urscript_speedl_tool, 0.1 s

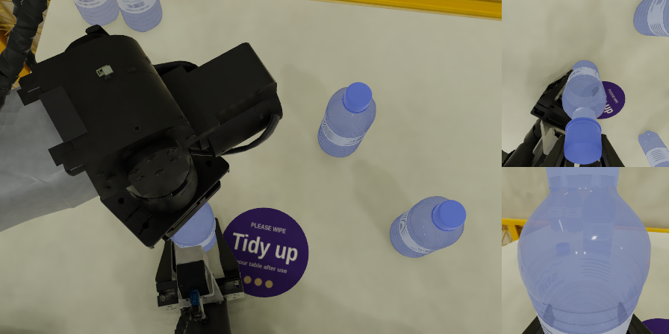R -73 651 111, -17 6 98, 99 0 17, 57. L -75 522 117, 0 100 -1, 68 1 73, 30. Camera 701, 0 96 29, 100 0 0

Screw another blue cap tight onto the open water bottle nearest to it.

speedl(in_tool([0.000, 0.000, 0.000, 0.00, 0.00, 0.00]), a=5) # right
rq_move(210) # right
speedl(in_tool([-0.001, 0.011, 0.022, -0.04, 0.01, 0.00]), a=5) # left
rq_move(255) # left
